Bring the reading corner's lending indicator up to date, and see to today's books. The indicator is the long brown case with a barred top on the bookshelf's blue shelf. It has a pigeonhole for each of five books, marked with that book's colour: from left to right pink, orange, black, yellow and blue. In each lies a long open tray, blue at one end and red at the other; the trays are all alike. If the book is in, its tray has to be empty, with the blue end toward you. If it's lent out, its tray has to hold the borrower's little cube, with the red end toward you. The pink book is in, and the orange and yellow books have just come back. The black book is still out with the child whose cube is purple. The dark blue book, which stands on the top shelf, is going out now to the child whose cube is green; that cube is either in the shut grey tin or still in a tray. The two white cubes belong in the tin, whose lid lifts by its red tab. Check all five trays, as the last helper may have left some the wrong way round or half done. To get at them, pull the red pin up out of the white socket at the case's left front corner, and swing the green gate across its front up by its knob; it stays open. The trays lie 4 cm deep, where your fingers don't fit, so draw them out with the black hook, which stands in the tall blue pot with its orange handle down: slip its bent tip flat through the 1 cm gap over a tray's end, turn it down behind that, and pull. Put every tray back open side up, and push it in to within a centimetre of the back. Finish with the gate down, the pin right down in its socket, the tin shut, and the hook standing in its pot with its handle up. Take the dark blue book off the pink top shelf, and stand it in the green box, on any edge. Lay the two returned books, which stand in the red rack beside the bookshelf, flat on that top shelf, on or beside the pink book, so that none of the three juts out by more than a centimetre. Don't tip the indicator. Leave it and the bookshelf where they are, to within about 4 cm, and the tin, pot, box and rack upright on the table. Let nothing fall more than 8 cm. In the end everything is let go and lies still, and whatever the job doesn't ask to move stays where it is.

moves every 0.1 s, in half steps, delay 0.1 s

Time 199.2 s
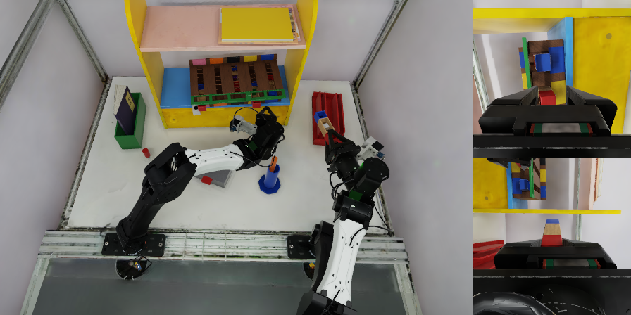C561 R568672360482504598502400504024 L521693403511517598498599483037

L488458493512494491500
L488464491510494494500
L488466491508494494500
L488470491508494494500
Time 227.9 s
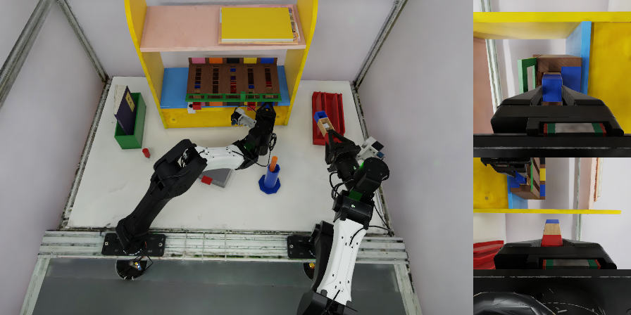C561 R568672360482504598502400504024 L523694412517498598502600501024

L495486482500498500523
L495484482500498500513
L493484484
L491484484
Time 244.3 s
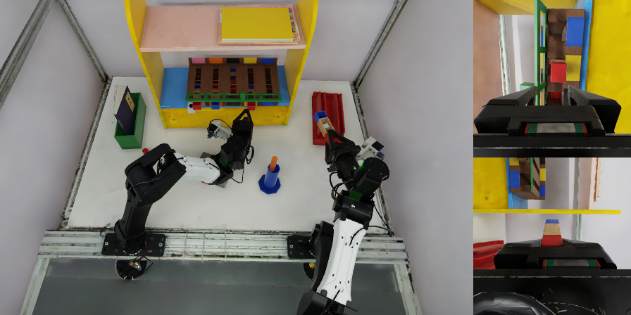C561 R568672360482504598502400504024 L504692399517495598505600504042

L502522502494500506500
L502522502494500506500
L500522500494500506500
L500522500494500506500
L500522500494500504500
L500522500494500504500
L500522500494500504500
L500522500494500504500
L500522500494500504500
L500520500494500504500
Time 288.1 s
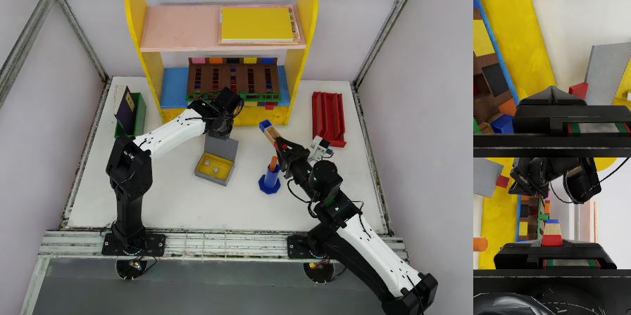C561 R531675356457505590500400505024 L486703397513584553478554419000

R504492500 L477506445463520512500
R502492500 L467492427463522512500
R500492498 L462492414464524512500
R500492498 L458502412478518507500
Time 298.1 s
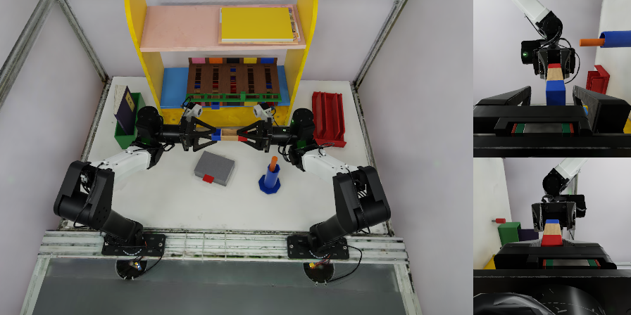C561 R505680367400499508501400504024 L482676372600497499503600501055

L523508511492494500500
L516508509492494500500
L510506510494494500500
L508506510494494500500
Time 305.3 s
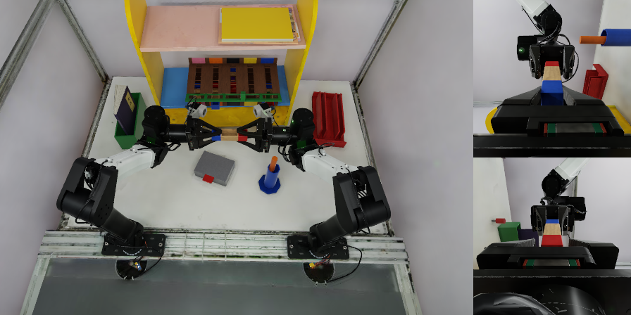C561 R505680367400499508501400504045 L486677374600498501502600497023

R574500497
R582504492
R567506479498506498500 L480502501500492500500
R555504475496518498500 L460506502500486500500
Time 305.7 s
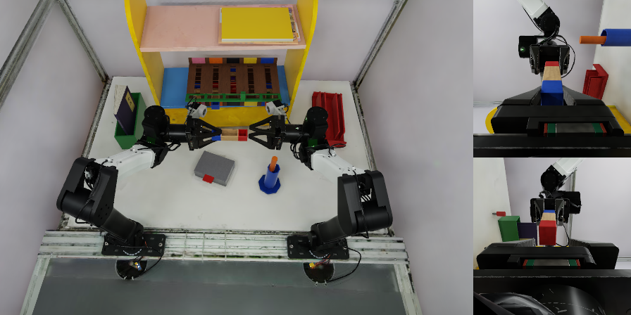C561 R515679369401498511502400502045 L486677374600498501502600497023

R553498472496532498500 L476510501500470500500
R557498479494542498500 L496512502500458498500
R562504491490550496500 L520510505502450498500
R564510499488554497500 L529512511502446498500
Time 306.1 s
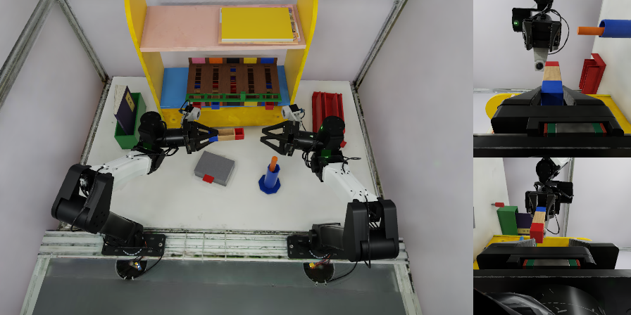C561 R524674363403497525502400499045 L484679374599499514502600495023

R564516501486556497500 L525510519504440498500
R568522503484558497500 L519508525506436498500
R568524503482560499500 L515506527506436498500
R570524505482560499500 L509504530508434498500
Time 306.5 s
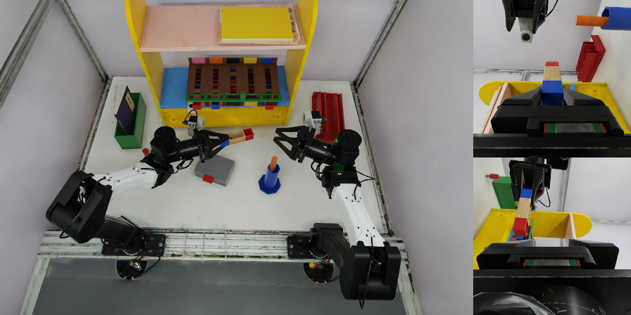C561 R532670359413497550501400496045 L490683372593501536501600494023

R570528505480560499500 L505502530508434498500
R574528507480560499500 L503502530508434496500
R574532507480560499500 L503506530508434496500
R576528504480558499500 L503514532506434498500
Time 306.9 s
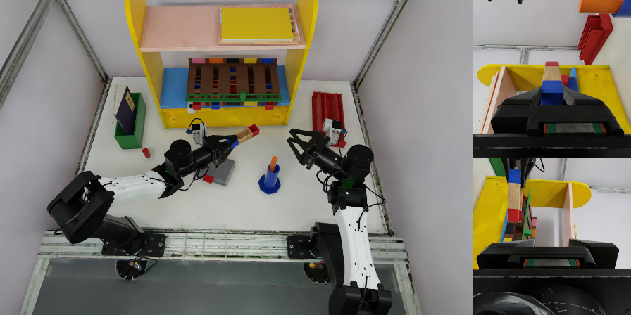C561 R540667356428497569501400496045 L495684372583500556502600496023

R562530507480548501500 L503512532504432498500
R550526508484538501500 L503498532506432496500
R536518506488528499500 L505486532510430494500
R532512505492522498500 L503486530508430492500
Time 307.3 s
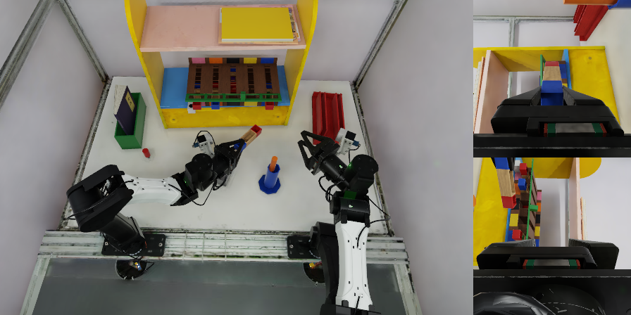C561 R547668355446500584501400501045 L500690372564504576499600496023

R526506505494518498500 L499494528506432494500
R522504503496514498500 L497500524504432496500
R516504503498512498500 L499502520504432496500
R514504501500510498500 L501506516502434496500
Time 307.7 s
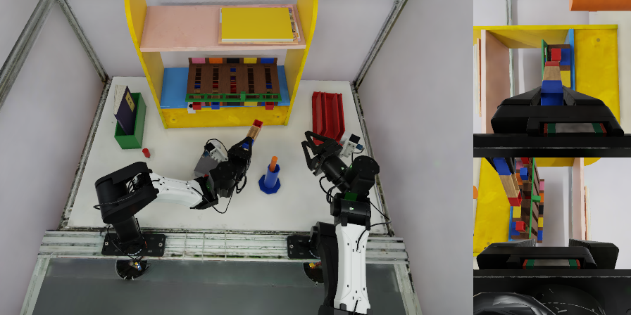C561 R550669355453503588501400504045 L506690373536500593502600500023

R510504502500508498500 L501512516500436498500
R508504502 L497516518500438500500
R508506504 L490516537498452502500
R508506504 L484518547498468504500
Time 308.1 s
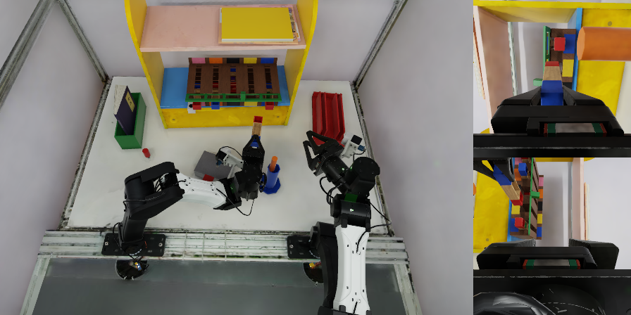C561 R551669355456502590501400503045 L511690374508497600505600503023

R506506502 L482514551498480506500
R506506502 L482512543498486506500
R506506502 L488512539496492506500
R506506502 L493512530496496508500
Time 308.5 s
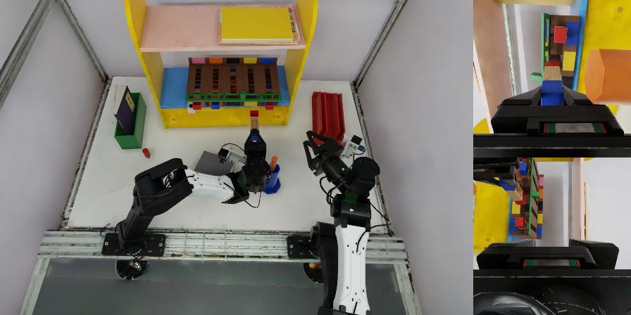C561 R551669355456502590501400503045 L510691379498497600505600503023

R504506502 L497512532496498508500
R504506502 L497514530498500508500
R506506502 L499518528496502508500
R506506502 L501516526498502508500
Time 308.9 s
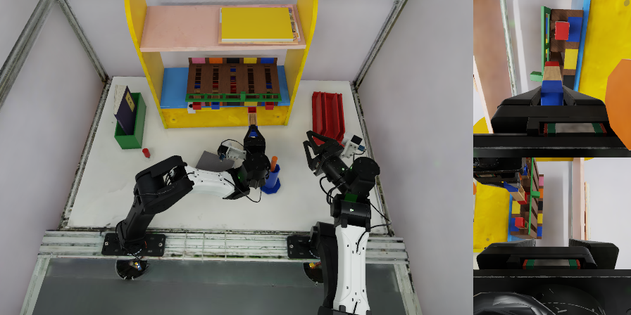C561 R551669355456503590501400503045 L509691383495497600505600503023

R506506502 L503512526498504506500
R504506502 L505510526498504506500
R506506502 L505510520498504506500
R506506502 L505510514498504506500
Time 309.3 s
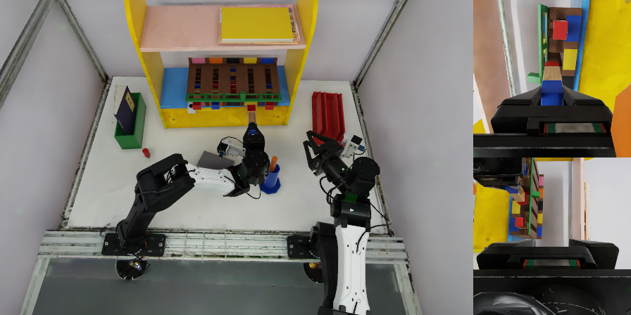C561 R551669355456503590501400503045 L508691385494497600505600503023

R506506502 L504512510498504506500
R504506502 L504512508496504508500
R504506502 L502512508496504508500
R506506502 L502512508498502508500
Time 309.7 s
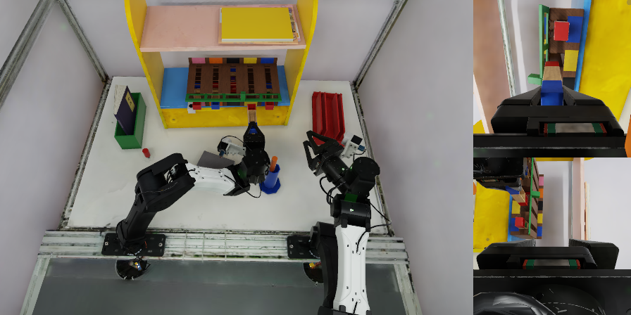C561 R551669355456503590501400503045 L509691386495497600505600503023

R506506502 L502510508498502506500
R504506502 L502510508498502506500
R504506502 L502510508498502506500
R506506502 L502510508498502506500
R506506502 L502510508498502506500
R504506502 L502510508498502506500
R504506502 L500506506
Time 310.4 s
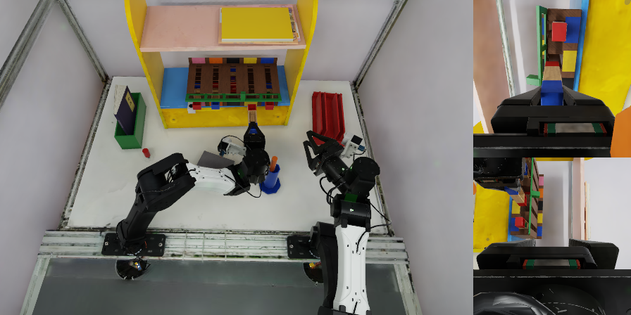C561 R551669355456503590501400503045 L509692386495497600504600503023

R506506502 L500504504
R506506502
R504506502
R504506502 L501502514
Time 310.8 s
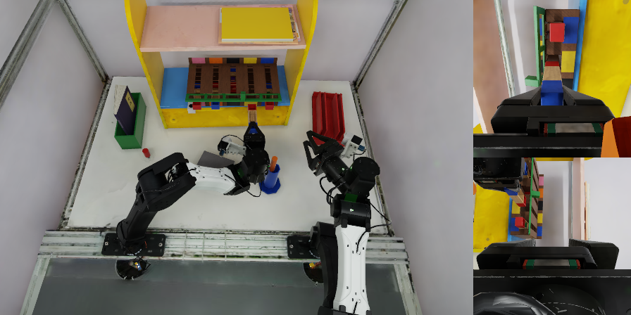C561 R551669355456503590501400503045 L509692387496497600503600503023

R506506502 L499502526
R506506502 L499502530
R504506502 L499502526
R504506502 L503502520
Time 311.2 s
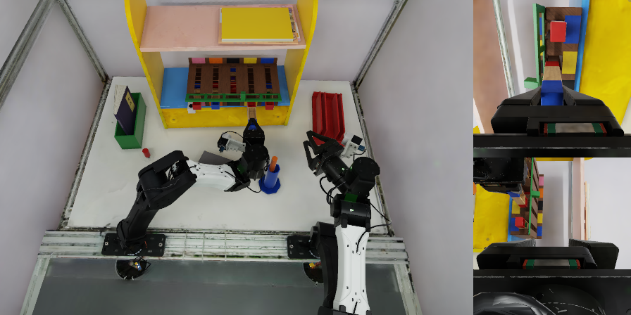C561 R551669355456503590501400503045 L508692391495497600503600503023

R506506502 L505502516
R506506502 L505502516
R506506502 L503504518
R504506502 L501504518
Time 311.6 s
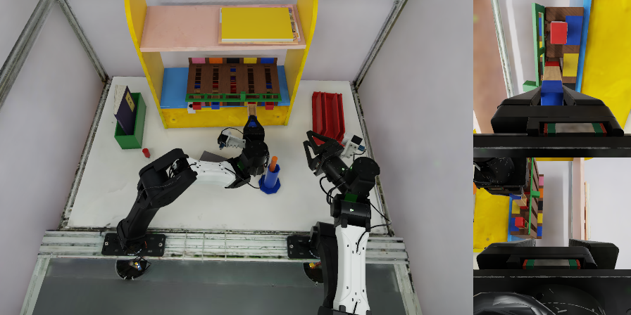C561 R551669355456503590501400503045 L509692394495498600503600503023

R504506502 L501504512
R504506502 L502504506
R506506502 L504502500
R506506502
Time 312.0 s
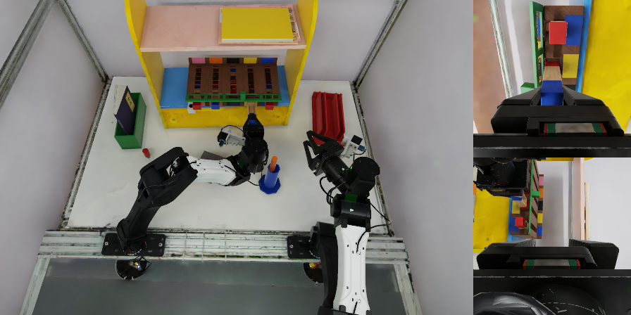C561 R551669355456503590501400503045 L508692396495498600503600502023

R504506502
R504506502
R506506502
R506506502
R504506502
R504506502
R504506502
R506506502
R506506502
R506506502 L500500506
R504506502 L501500514
R504506502 L499500522
R504506502 L497500528
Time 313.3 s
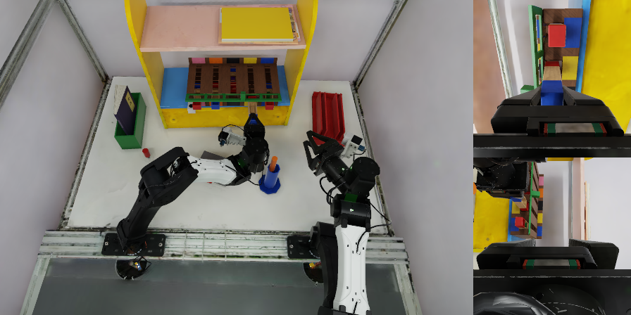C561 R551669355456503590501400503045 L509692396496498600502600502023

R504506502 L492502546
R504506502 L493504560
R504506502 L494504578
R504506502 L494506594
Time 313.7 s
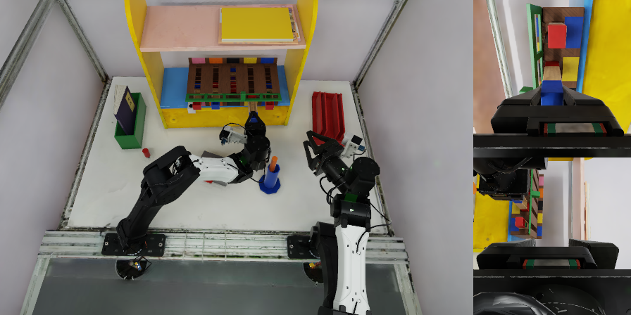C561 R551669355456503590501400503045 L510692398494498600502600502023

R504506502 L496508576500506500500
R506506502 L500506548
R498508504 L501504524
R492510508 L499502514
